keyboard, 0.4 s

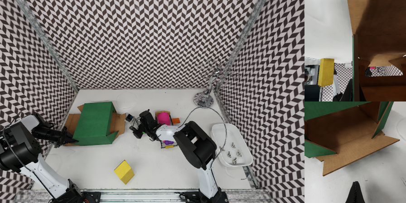R -137 750 401, -76 57 31, 38 2 92, 0. L -429 715 307, 76 65 4, -3 -3 100, 4. Camera 797, -1 77 64, 100 1 0

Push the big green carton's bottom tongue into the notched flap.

R> d5 f13 L> a3 l2 x4
